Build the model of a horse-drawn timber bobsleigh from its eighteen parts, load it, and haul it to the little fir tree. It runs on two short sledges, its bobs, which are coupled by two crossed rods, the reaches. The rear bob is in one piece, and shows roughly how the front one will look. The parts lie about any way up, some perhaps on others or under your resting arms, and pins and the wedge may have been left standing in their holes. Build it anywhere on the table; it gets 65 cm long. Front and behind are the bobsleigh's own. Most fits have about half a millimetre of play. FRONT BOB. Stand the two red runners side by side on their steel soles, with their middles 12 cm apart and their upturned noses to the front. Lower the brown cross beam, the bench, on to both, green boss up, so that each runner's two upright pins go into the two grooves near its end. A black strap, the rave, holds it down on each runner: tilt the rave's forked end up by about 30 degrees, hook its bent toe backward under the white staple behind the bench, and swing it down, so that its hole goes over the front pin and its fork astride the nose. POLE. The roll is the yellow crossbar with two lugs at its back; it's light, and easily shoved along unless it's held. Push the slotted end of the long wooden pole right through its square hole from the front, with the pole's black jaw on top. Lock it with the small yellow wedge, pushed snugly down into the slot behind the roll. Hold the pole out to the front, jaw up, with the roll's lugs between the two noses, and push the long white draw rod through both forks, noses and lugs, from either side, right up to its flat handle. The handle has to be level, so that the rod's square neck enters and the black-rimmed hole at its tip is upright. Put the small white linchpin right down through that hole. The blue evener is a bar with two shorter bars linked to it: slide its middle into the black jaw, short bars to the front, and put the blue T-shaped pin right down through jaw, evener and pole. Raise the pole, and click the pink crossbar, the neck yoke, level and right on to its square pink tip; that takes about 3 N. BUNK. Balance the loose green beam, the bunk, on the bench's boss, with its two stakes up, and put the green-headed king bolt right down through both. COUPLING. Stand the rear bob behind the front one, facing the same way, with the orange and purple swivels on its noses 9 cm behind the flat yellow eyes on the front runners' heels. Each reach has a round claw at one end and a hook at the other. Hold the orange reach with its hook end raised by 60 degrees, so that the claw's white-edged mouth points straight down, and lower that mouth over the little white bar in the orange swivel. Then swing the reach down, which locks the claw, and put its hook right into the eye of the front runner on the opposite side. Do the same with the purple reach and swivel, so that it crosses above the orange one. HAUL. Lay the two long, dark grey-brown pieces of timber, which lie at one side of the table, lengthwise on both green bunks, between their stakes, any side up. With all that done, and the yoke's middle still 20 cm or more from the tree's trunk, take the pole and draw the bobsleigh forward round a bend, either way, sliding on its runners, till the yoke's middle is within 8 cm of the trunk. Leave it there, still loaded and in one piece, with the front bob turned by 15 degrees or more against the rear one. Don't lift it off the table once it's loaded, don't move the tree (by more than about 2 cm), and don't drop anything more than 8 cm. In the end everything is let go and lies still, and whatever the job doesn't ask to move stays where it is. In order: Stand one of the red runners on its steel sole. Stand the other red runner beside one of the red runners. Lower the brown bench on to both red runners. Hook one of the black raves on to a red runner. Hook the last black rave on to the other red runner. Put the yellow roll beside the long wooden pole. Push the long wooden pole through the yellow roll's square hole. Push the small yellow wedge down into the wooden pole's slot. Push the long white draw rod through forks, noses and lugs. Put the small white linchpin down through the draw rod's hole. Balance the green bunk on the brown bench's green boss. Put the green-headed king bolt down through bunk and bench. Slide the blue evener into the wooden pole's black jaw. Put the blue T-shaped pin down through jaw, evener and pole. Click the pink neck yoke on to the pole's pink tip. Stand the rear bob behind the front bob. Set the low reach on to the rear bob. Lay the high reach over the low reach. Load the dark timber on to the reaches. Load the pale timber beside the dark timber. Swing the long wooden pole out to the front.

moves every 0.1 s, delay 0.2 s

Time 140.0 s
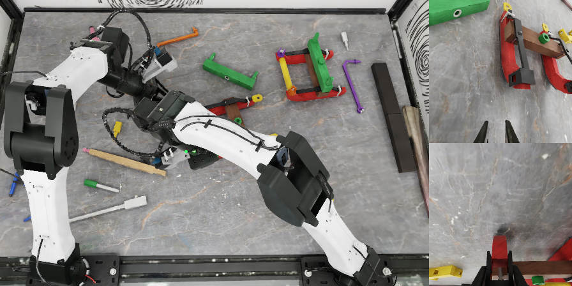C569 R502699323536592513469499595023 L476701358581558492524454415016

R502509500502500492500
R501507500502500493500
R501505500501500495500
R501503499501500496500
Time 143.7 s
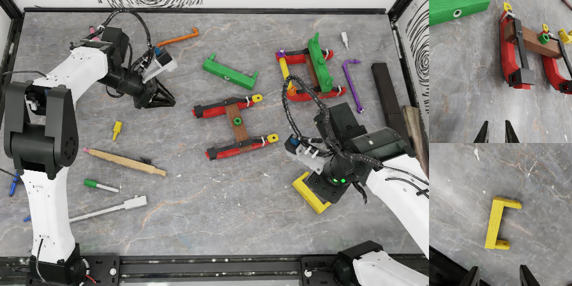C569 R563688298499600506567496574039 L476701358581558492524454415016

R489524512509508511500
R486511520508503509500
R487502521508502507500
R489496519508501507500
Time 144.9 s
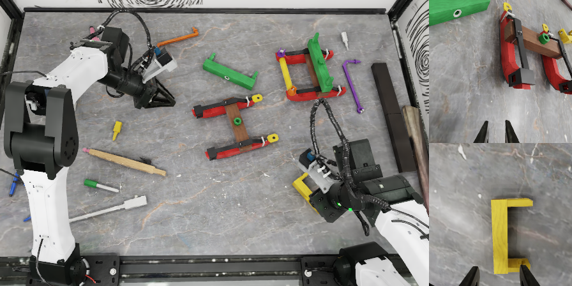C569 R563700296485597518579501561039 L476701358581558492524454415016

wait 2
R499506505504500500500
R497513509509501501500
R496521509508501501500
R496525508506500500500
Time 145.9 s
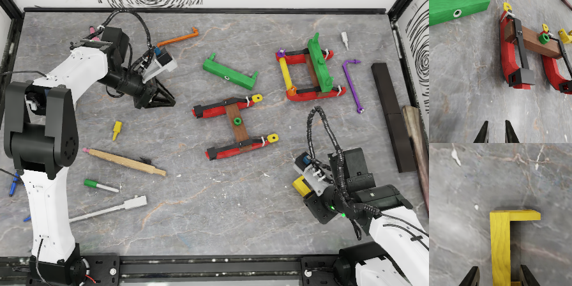C569 R562708297483596524579499561039 L476701358581558492524454415016

R500503503502500499493
R501503501502500498493
R502503500501500498495
R502503499
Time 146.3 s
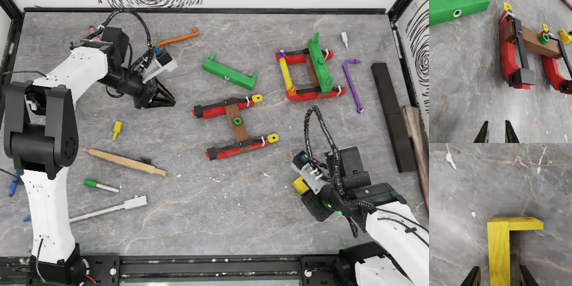C569 R561709299483596524580499561035 L476701358581558492524454415016

R502502500
R502501500
R501501500501500499494
R501500500500500500494
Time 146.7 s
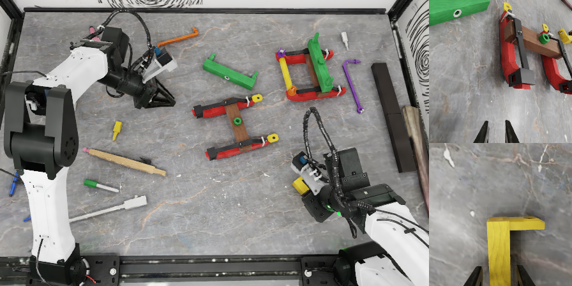C569 R561710299484596524579498561033 L476701358581558492524454415016

hold
hold
hold
hold
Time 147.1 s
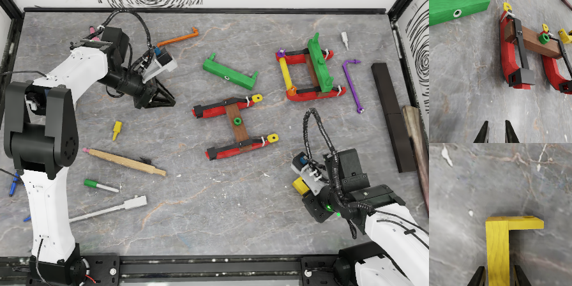C569 R561710299484596525579497561028 L476701358581558492524454415016

R499500500500500500482
R499500500500500500482
R499500500500500500491
R500500500500500500492
R500500500500500500492
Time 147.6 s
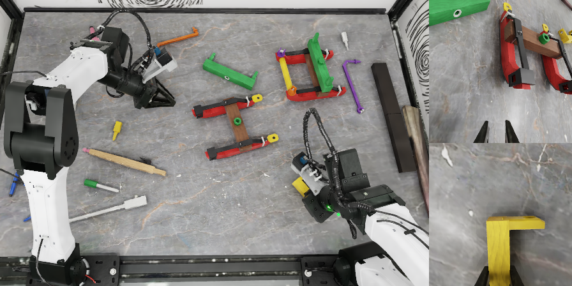C569 R561710299484596525579497561018 L476701358581558492524454415016

R500500500500500500492
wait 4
R501489495498501499490 L491491498500497504500
R503478491496502499490 L482483495500494507500
R498454502496505499490 L468463487502490512500
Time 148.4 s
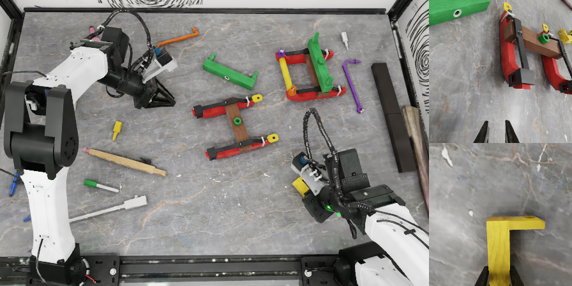C569 R561710298484596525579497561018 L476701358581558492524454415016

R492436516498507500490 L456447483505486516500
R477434533497510500490 L446440474506482519500
R467443540494513499490 L442441466506480520500
R455460543491516498490 L440453454504477521500
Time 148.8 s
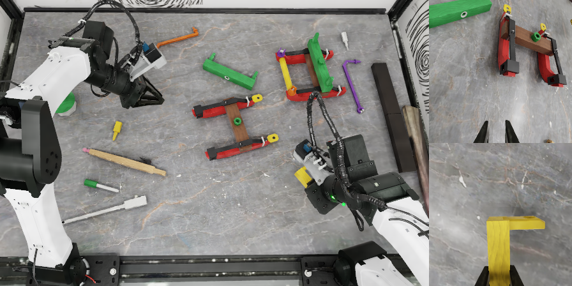C569 R559695303484595526581498558018 L468688353575566502536462415016

R449468546493518498490 L440463448502475522500
R441476544496519498490 L441474441502473521500
R436481543498520499490 L442479438503472520500
R432493537498520498490 L448490441503473518500
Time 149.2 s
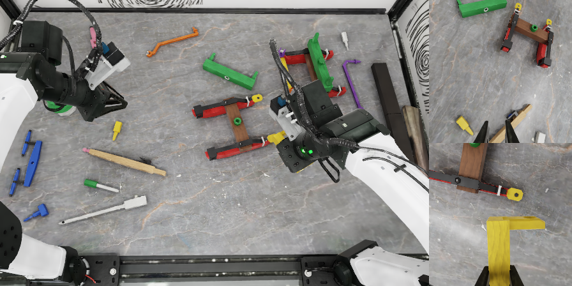C569 R541681319487597520586501551018 L451668338560576524559479422016

R429500532499520498490 L454496448502474516500
R427509524500519498490 L465504462500479513500
R426514518501519499490 L472508473499483510500
R427522510501518499490 L481510487498488506500
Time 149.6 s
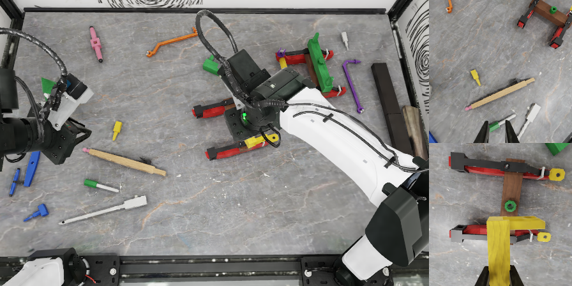C569 R515680332490597520592502538018 L438660318539581544578497437016

R428527505502518499490 L487509496497492504500
R434531499503516500490 L491507502497494503500
R440532496504514500490 L493506504497495502500
R456537494504511500490 L493506505498496502500
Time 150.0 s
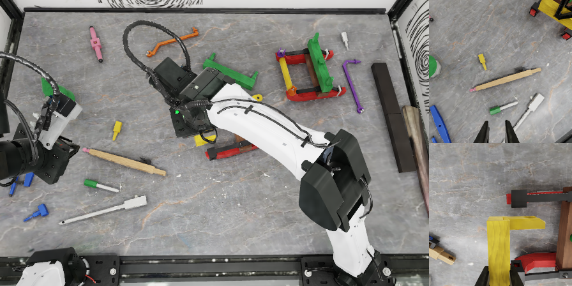C569 R488689334492597521596502527018 L434660312531582548583501445016

R468540497504509500490 L494505505498497502500
R486537500503507499490 L495505505499497502500
R495532504503506499490 L496503504
R500519505503504499490 L498500503
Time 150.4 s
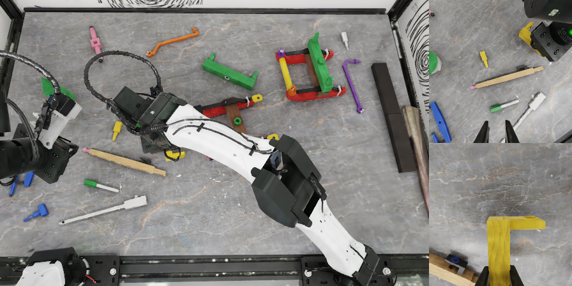C569 R473702330494597521598502520018 L433662312529584546585501447016

R502511505503503499490 L499499503
R502505506503502499490 L500499503
R503505505503502498490 L501499502
R504504504502502497490
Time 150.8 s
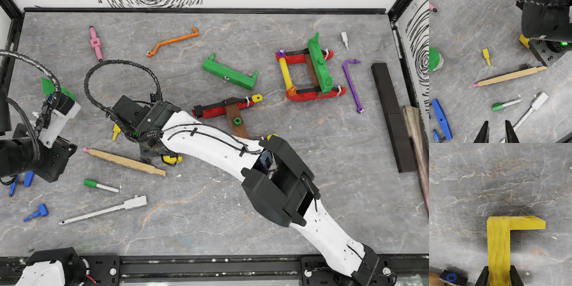C569 R471708330494597522599502517018 L432662312527584547586501448016

R505504504502501497490
R504504503502501497490
R503503502
R502501501
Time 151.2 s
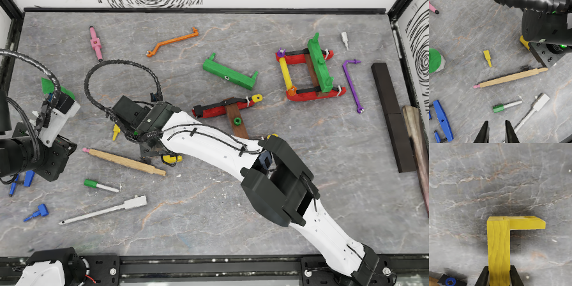C569 R471708330495597524599501516018 L432662313526584547586502448016

hold
hold
hold
R501503500
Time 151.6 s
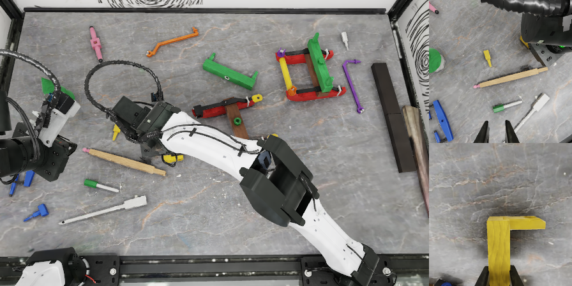C569 R472709331496597525599500516018 L432662313526584547586502448016

R501506501499501501490
R501505500
R500505500
R499502500
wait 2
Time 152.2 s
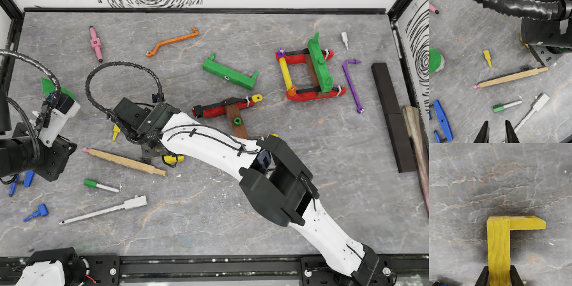C569 R472710331497597525599500515018 L432662313526584547586502449016

hold
hold
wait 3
R500502499499499500514
R501501499499499500512
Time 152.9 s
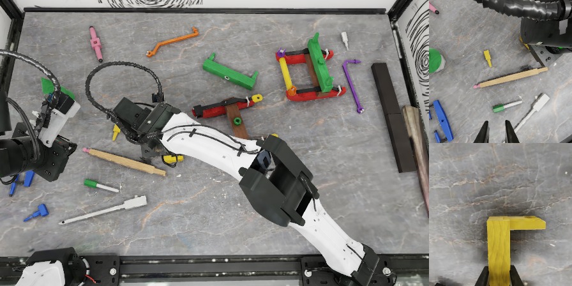C569 R472710331496597525599500515018 L432662313526584547586502449016

R501501499499499500510
hold
R499497501
R499497501
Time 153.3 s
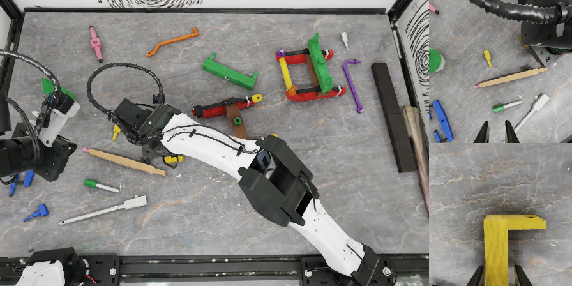C569 R473711331496597524599500515029 L432662313526584547586502449016

R499497501
R499497501
R499486496
R500474491500498499500
R492463488501490502500
